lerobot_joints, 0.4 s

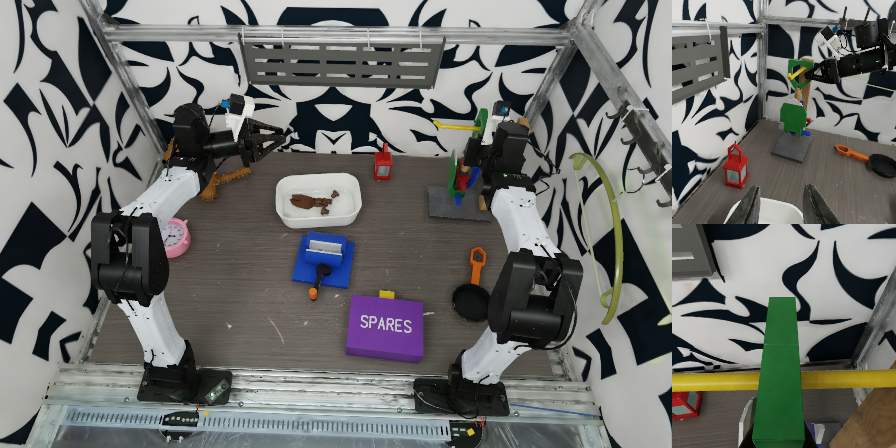R joints -7 95 78 -4 -3 0, 520 -358 293, 93 -7 -36, -8 -100 -1, 16. L joints -4 108 85 19 70 1, 467 114 338, 28 -96 -2, -96 -28 2, 28. Camera -169 -36 925, 56 2 -82, 4 -100 0
{"right_j1.pos": -6.9, "right_j2.pos": 95.2, "right_j3.pos": 78.3, "right_j4.pos": -3.9, "right_j5.pos": -2.6, "right_j6.pos": 0.4, "right_grip.pos": 18, "left_j1.pos": -3.8, "left_j2.pos": 107.7, "left_j3.pos": 84.9, "left_j4.pos": 19.4, "left_j5.pos": 70.0, "left_j6.pos": 1.5, "left_grip.pos": 31}

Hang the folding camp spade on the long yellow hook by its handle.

{"right_j1.pos": -12.0, "right_j2.pos": 95.7, "right_j3.pos": 77.7, "right_j4.pos": -1.5, "right_j5.pos": -9.3, "right_j6.pos": -1.6, "right_grip.pos": 0, "left_j1.pos": -3.8, "left_j2.pos": 107.7, "left_j3.pos": 84.9, "left_j4.pos": 19.4, "left_j5.pos": 70.0, "left_j6.pos": 1.5, "left_grip.pos": 31}
